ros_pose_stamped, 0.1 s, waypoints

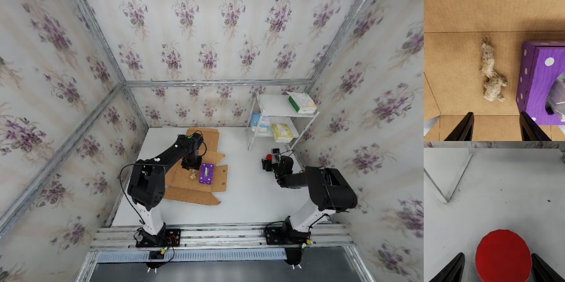R 408 -330 31, 85 2 -52, 2 -100 -1, 75. L 321 158 84, 0 0 -100, -17 -99 0, 51. Camera -56 59 788, 64 -1 -77, -2 -100 1
right_pose: {position: {x: 0.4079, y: -0.3298, z: 0.0308}, orientation: {x: -0.872, y: -0.007, z: -0.489, w: 0.009}}
right_gripper: {position: 0.0751}
left_pose: {position: {x: 0.3214, y: 0.1576, z: 0.0840}, orientation: {x: 0.996, y: -0.086, z: -0.002, w: 0.000}}
left_gripper: {position: 0.0514}

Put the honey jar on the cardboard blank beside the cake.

right_pose: {position: {x: 0.4133, y: -0.3326, z: 0.0383}, orientation: {x: -0.867, y: -0.004, z: -0.499, w: 0.001}}
right_gripper: {position: 0.0748}
left_pose: {position: {x: 0.3214, y: 0.1576, z: 0.0839}, orientation: {x: 0.996, y: -0.087, z: -0.001, w: 0.002}}
left_gripper: {position: 0.0512}
